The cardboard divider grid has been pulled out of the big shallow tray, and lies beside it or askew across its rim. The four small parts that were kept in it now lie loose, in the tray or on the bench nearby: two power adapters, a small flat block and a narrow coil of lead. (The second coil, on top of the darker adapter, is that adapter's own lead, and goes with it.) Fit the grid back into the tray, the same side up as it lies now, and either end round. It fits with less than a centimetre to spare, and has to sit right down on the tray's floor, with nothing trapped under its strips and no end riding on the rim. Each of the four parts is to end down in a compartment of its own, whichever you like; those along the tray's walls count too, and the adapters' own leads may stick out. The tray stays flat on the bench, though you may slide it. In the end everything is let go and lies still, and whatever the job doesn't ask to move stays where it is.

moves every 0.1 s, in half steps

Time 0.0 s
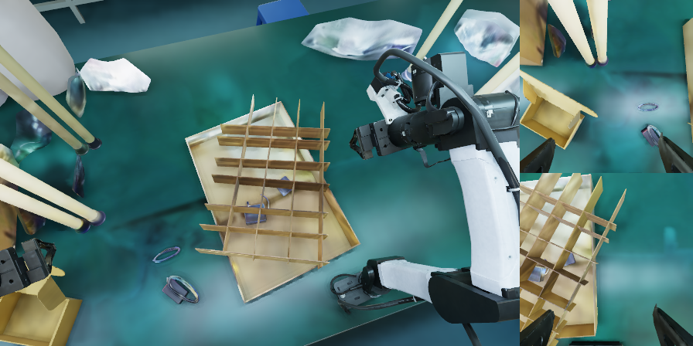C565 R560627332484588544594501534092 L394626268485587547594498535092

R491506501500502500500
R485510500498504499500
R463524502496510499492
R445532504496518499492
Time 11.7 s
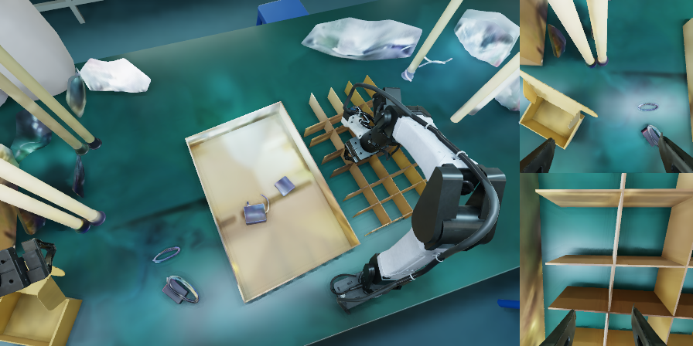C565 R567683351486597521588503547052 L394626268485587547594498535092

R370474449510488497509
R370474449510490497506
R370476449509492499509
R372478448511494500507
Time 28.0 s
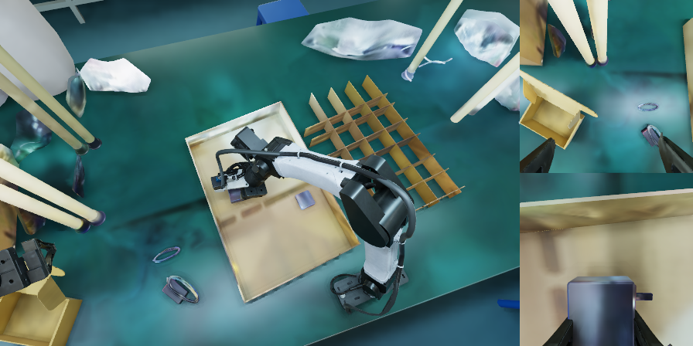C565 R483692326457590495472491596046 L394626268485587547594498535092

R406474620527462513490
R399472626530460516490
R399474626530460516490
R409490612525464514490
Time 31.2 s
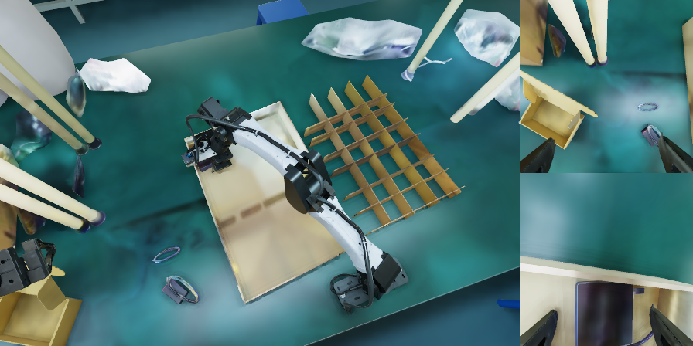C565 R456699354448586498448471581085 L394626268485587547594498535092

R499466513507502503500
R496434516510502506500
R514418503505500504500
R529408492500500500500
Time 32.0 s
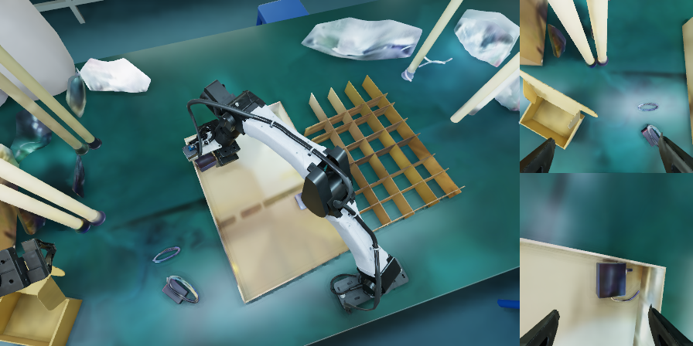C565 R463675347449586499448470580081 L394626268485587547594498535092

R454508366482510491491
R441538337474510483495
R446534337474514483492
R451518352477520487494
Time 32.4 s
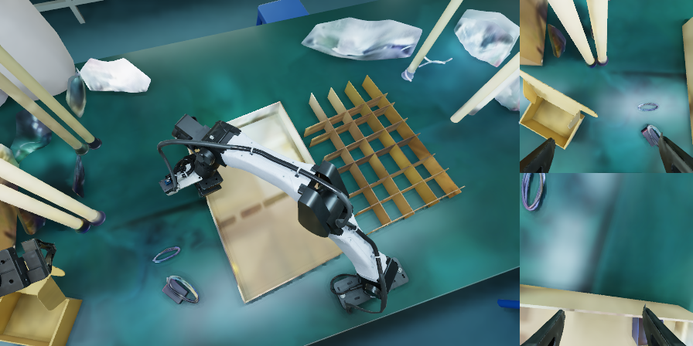C565 R452679320455589490446482582070 L394626268485587547594498535092

R450506358478522489492
R450506358478522489494
R450512358479522487492
R448514359480522486494
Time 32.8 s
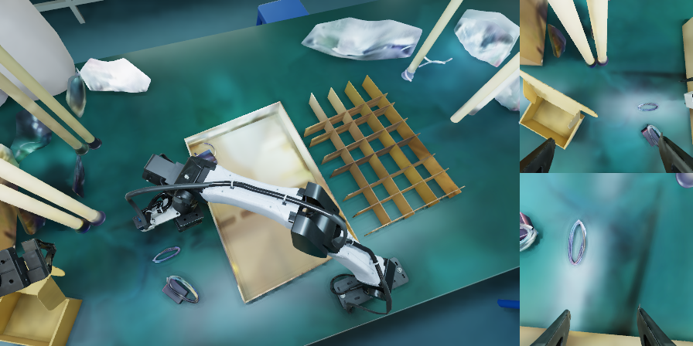C565 R443678295458590484449491585059 L394626268485587547594498535092

R452534387483520489495
R456566416485518488500
R476590456489516485500
R487590484492514486500
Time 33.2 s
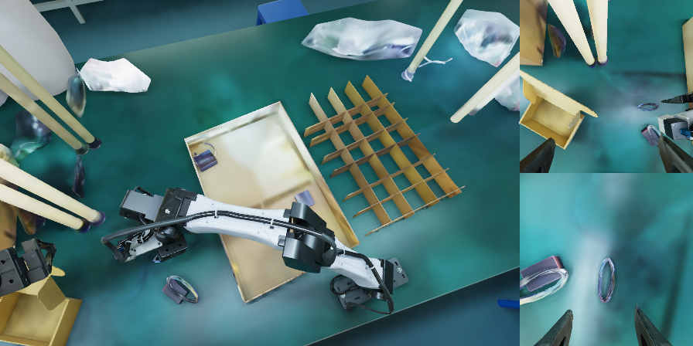C565 R436681280459589481452496587056 L394626268485587547594498535092

R496564500495512490500
R506552500495510490500
R509554499496508488500
R511552500496506488500
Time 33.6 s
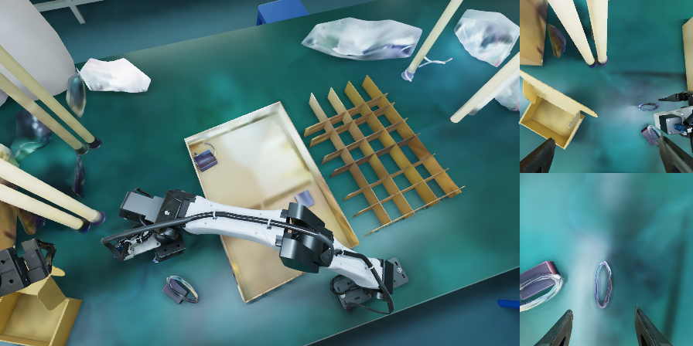C565 R435682281458589482454496589056 L394626268485587547594498535092

R509548499496506488500
R509548499496504488500
R509546499495504490500
R507534498497502492500
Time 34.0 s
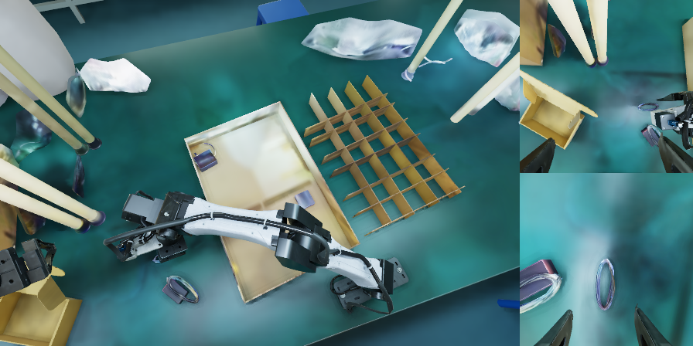C565 R436687281461590481455500589056 L394626268485587547594498535092

R503516499
hold
hold
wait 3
R503506499500502500500
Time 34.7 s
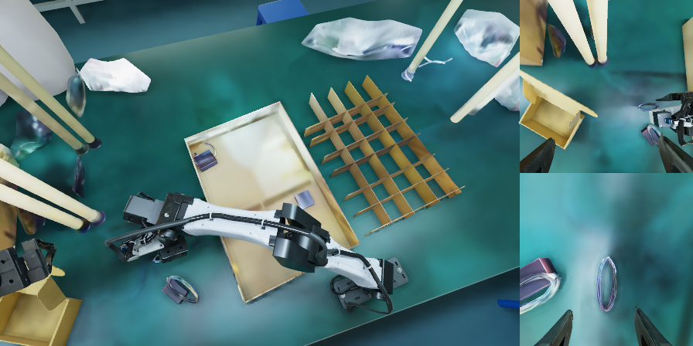C565 R436689281462590481456500590056 L394626268485587547594498535092

R505514498
R506536496501506498500
R502546494500508500500
R494546498500506500500
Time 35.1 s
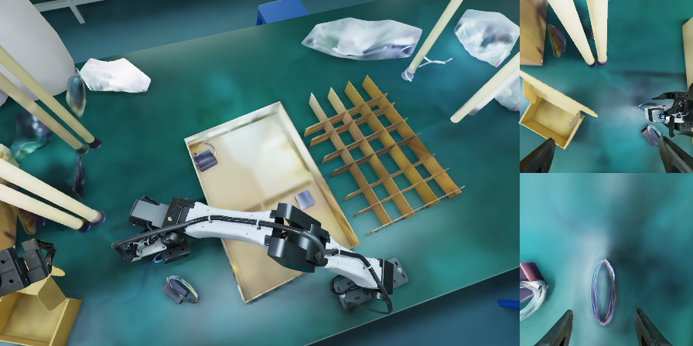C565 R435696281461590482458500591056 L394626268485587547594498535092

R493546497
R491540496
R491538494
R493520495
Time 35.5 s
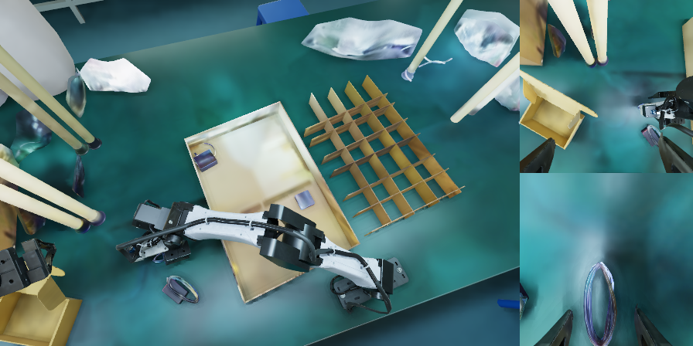C565 R435702281462591482459501591056 L394626268485587547594498535092

R491502494
R493500495
R493500495
R493500495
R493500495
R493500495
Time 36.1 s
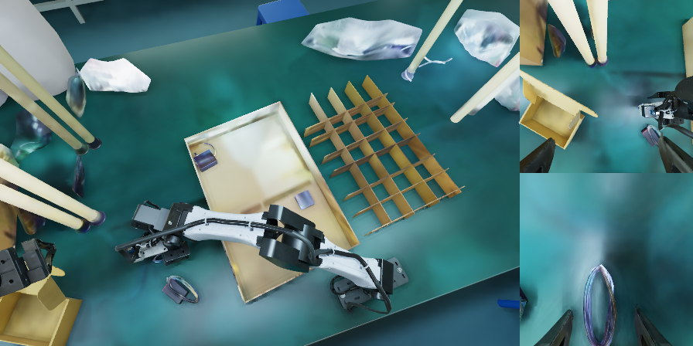C565 R434703281461590482459501591056 L394626268485587547594498535092

R497500497
hold
hold
hold
R500500500500500500460
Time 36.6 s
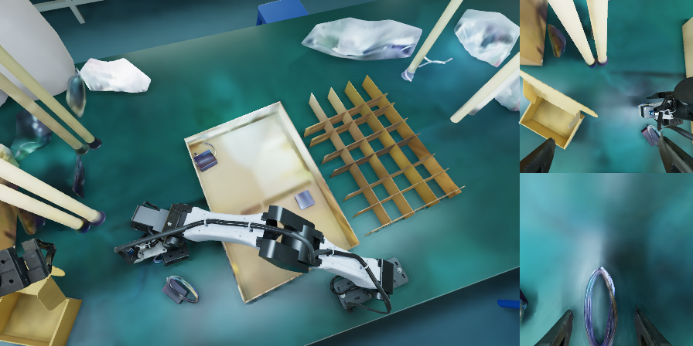C565 R434703280461590482459500591045 L394626268485587547594498535092

R500500500500500500460
R500500500500500500466
R502500501500502500473
R501500503500502500474
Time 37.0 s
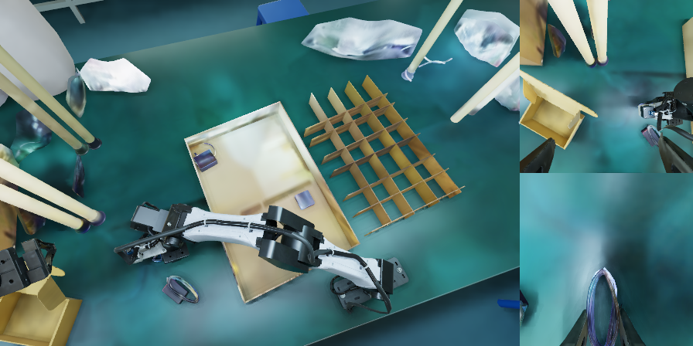C565 R433703280461590482460500591027 L394626268485587547594498535092

R502500501501500498474
R497468503502500505490
R491436507503500510490
R498396510504500512490
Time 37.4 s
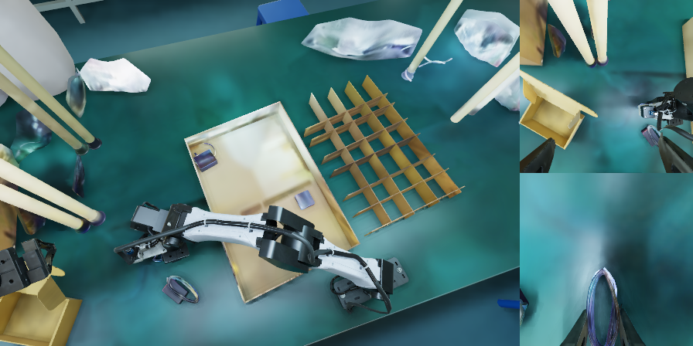C565 R434702280462591482460501592027 L394626268485587547594498535092

R503356514505500515490
R512322518505500515490
R518296520503498519490
R528294522504498517490
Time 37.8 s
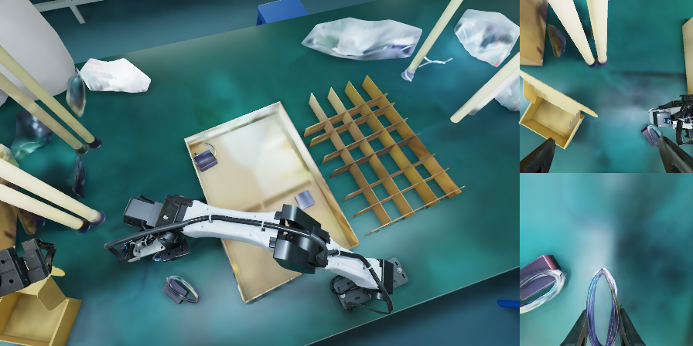C565 R439686279467592482460504591027 L394626268485587547594498535092

R538308524502498512490
R569340533503520514490
R594370539506540517490
R643412541503564510490
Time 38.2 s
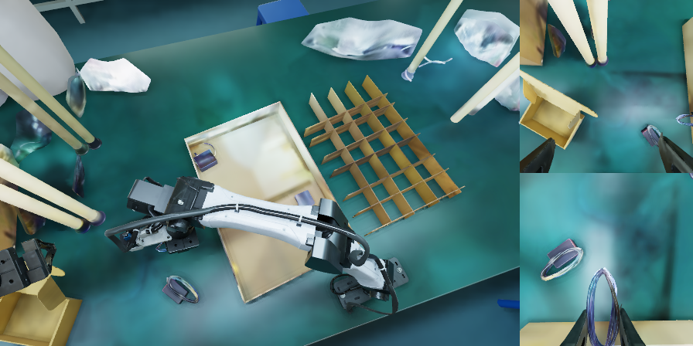C565 R450667282462592486469501595027 L394626268485587547594498535092

R664436543502580507490
R673460547500592504490
R673474547501598503490
R643510547501588503490
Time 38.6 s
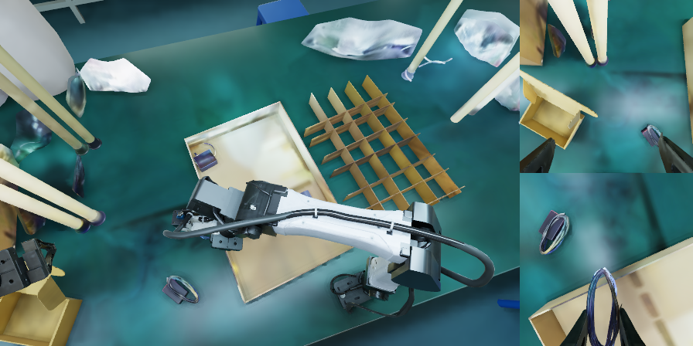C565 R476662286459591504509500600027 L394626268485587547594498535092

R613540546503580503490
R560592543502554501490
R523628535501534498490
R501638530499518497490
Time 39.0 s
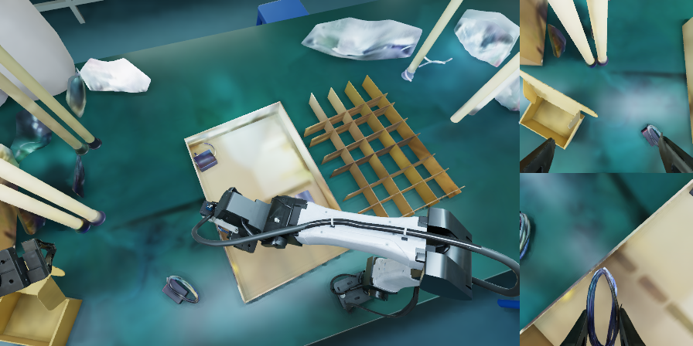C565 R482677291457589515533500594027 L394626268485587547594498535092

R499648523498512493490
R503622520498508493490
R506594517500506494490
R509576516500506494490
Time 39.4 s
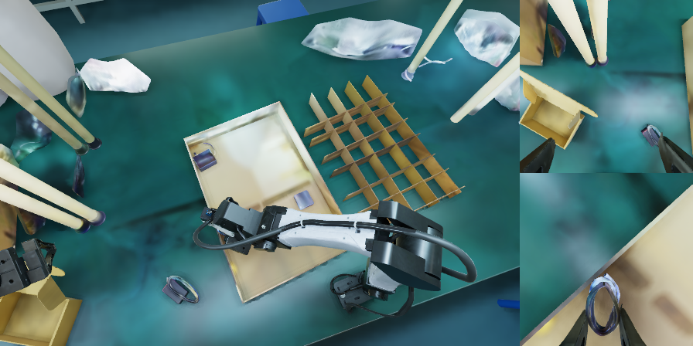C565 R479694293457589516535500594027 L394626268485587547594498535092

R516572515499506491490
R520538510498506493490
R518522509498504495490
R518522509498504495490
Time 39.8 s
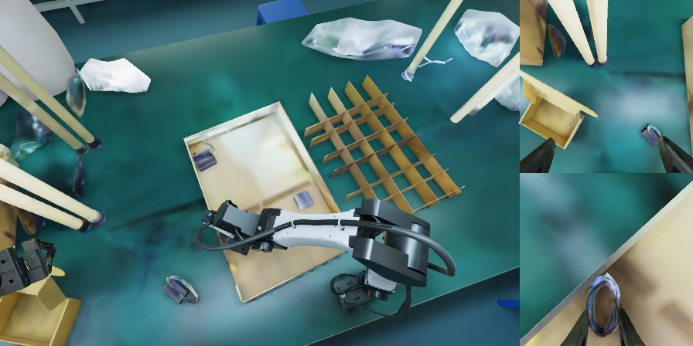C565 R479698293459590516535499594027 L394626268485587547594498535092

R518520509498504495490
R518522509498504495490
R518520509498504495490
R519520507500504496490
R519520507500504496490
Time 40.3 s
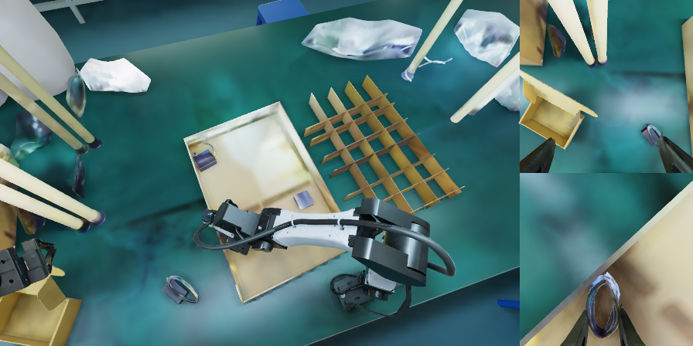C565 R478699293458589516536500593027 L394626268485587547594498535092

R519520507500504494490
R519518507498504493490
R519518507498504493490
R519518507500504494490
R519518507500504494490
R519518507500504494490
R519518507500504494490
R512510503499504491490
R503500499498502488490
R504498501497502486490
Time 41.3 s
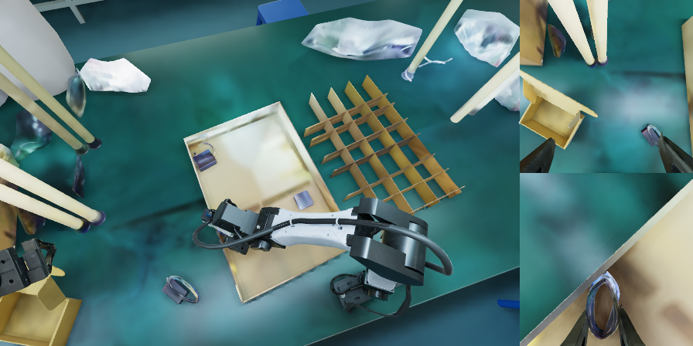C565 R478699294460590515537500593027 L394626268485587547594498535092

R507496503497500486490
R512498503497498481490
R514500503494496476490
R509502506494496476490
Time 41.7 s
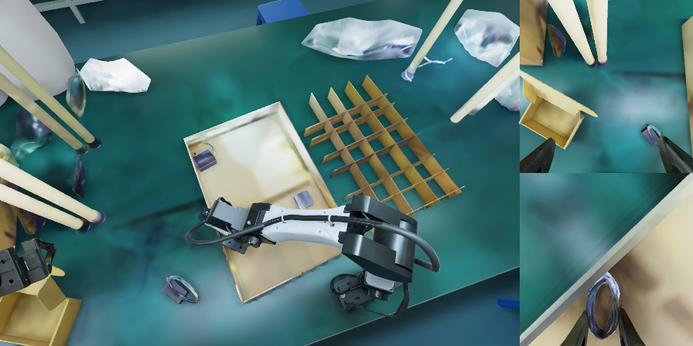C565 R480700293471595512537500593027 L394626268485587547594498535092

R508504507494494476490
R508504507495494479490
R510506506497494481490
R510504506497494486490
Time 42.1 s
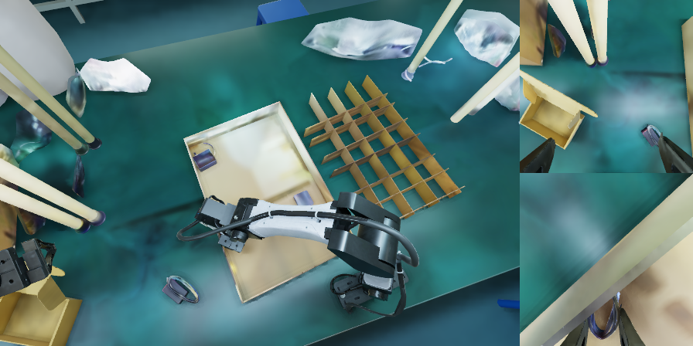C565 R480701293480598508536499593027 L394626268485587547594498535092

R512504507498494488490
R512504507499496491490
R512502507500496494490
R512502507500496494490
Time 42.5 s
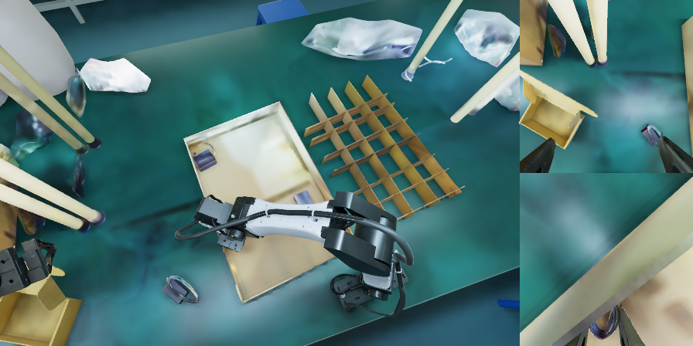C565 R479701293482598507535500594027 L394626268485587547594498535092

R512502507500496494490
R512502507
R509502506
R507502505
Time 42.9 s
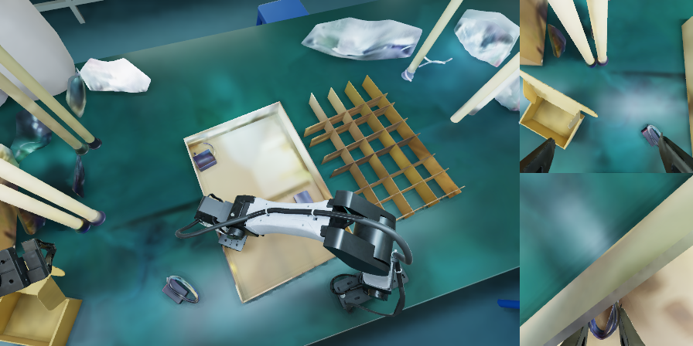C565 R480701293483598506533500594027 L394626268485587547594498535092

R504502506
R504502506
R504500506
R502500505
R503500503
R502500505
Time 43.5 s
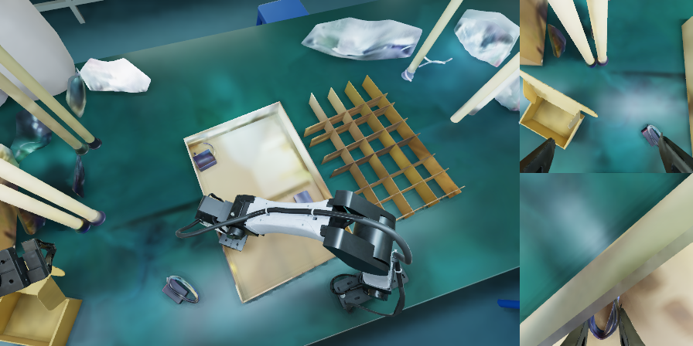C565 R481701294484599506533499594027 L394626268485587547594498535092

hold
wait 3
R499500502502500501515
R499500502502500501515
R500500500499500502512
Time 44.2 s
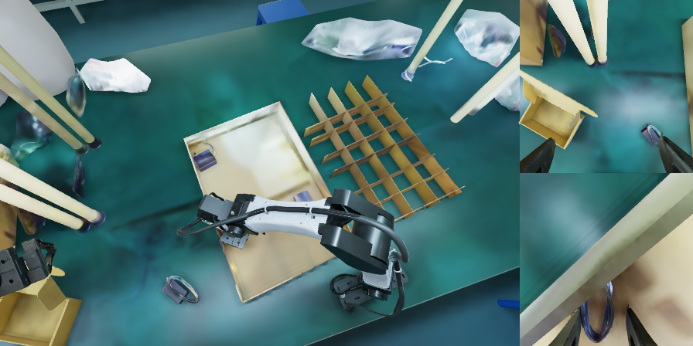C565 R482702296487599509534496594040 L394626268485587547594498535092

R490492487496498505500
R492492486496498505500
R492492486496498505500
R482466491498498510500
R472438493500498515500
R469400496502498518500
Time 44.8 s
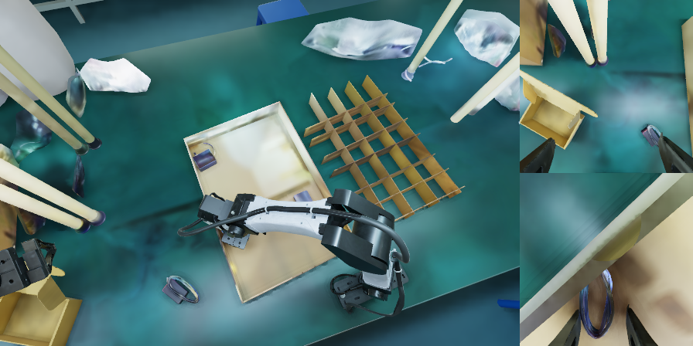C565 R484701295489599508534496594040 L394626268485587547594498535092

R463364501504498523500
R460344493504494523500
R468346483500488517500
R452384453497462514510
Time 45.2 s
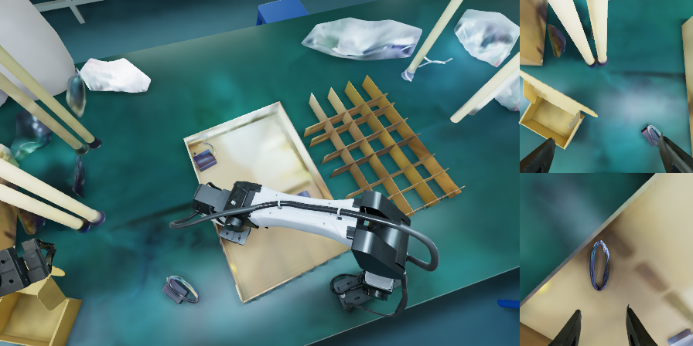C565 R484684295490599507532496595043 L394626268485587547594498535092

R428418427495436517510
R406448405494416521513
R398470398491406518509
R400486398490404513513
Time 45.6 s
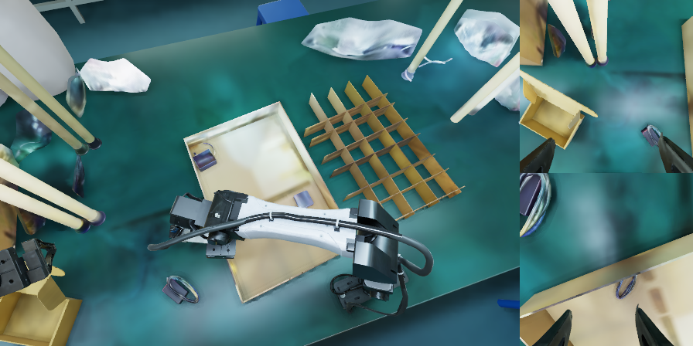C565 R473677283483599500494499600060 L394626268485587547594498535092

R400486398490402515509
R401482397491400518512
R400480394490400520509
R395494394490402520512
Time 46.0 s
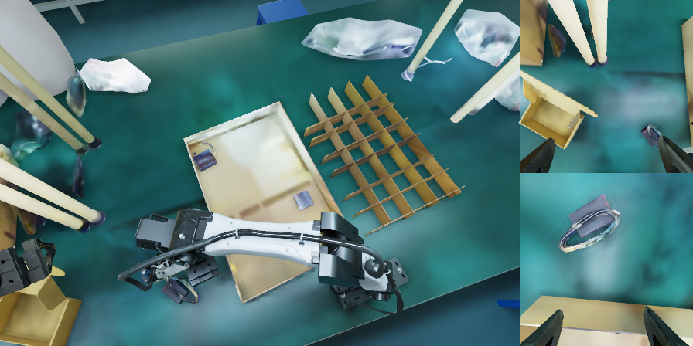C565 R459677269483598489449501586077 L394626268485587547594498535092

R394508394488404519508
R404530411490424515506
R417546427490444515500
R443536448491466512500
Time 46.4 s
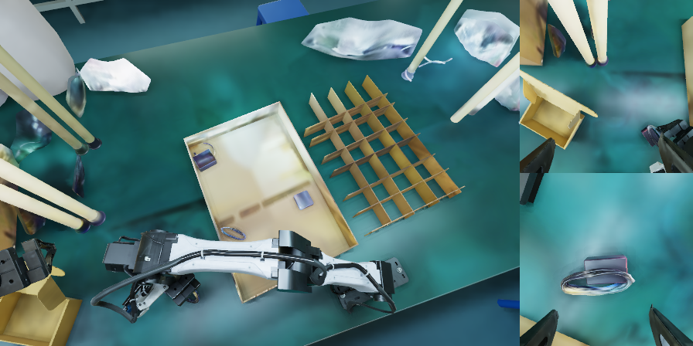C565 R446686259486597480422502563084 L394626268485587547594498535092

R462520461492480510500
R473498470492488510500
R479486470492492510500
R486484471492494510500
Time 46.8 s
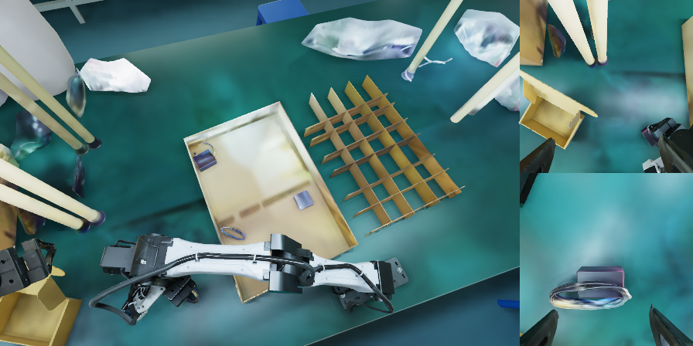C565 R444689258486597480419501559084 L394626268485587547594498535092

R488488471493496508500
R492488471491496505500
R491480473493496506500
R490480477493496506500
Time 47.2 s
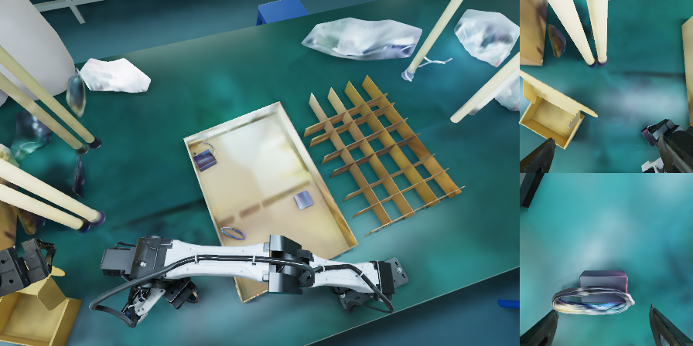C565 R443689256485596478418501558084 L394626268485587547594498535092

R489484483495498507500
R494492493
hold
hold
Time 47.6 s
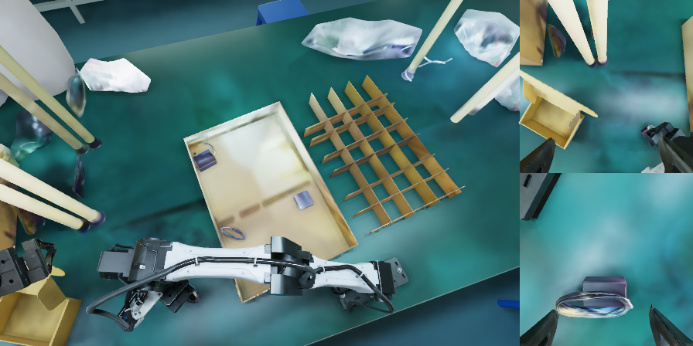C565 R442687254484596476418501557084 L394626268485587547594498535092

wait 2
R508510501
R513516499500504500500
R516528498501506498500
R509528495501508503500
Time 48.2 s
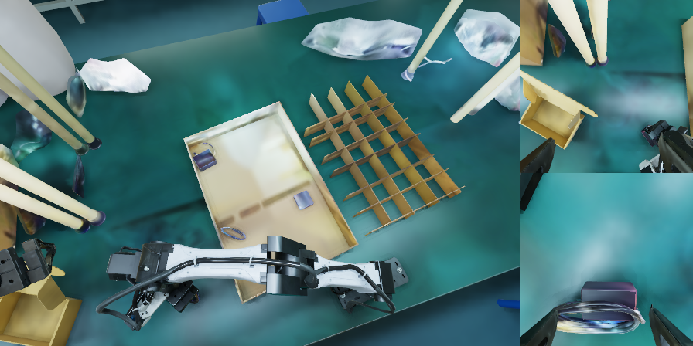C565 R444695254485596476418502557084 L394626268485587547594498535092

R497528492501508503500
R495532491502506501500
R489522496
R493528497
